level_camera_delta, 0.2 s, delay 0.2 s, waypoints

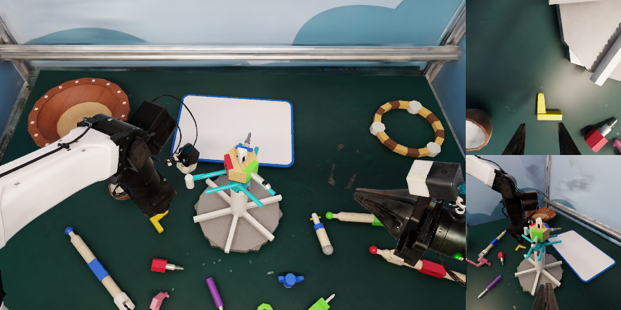R 190 433 211, -82 19 55, 55 -5 84, 0. L -147 639 299, 8 99 7, 67 -1 -74, 36. Camera 703, 1 84 54, 100 -1 0

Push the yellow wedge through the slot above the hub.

R500500500500500500501 L498499498500500502501
